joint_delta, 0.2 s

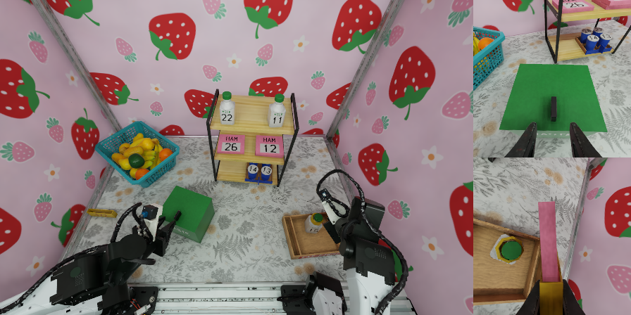R joints -21 37 42 -51 1 -49, 201 -385 184, 65 -27 -71, 26 -80 54, 17. L joints -62 31 29 -32 -36 -22, 186 157 185, 83 -33 -46, -37 -93 1, 33. Camera -52 -59 791, 63 0 -77, -1 -100 0

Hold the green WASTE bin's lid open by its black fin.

R458524510459508559483 L500500500500500500501
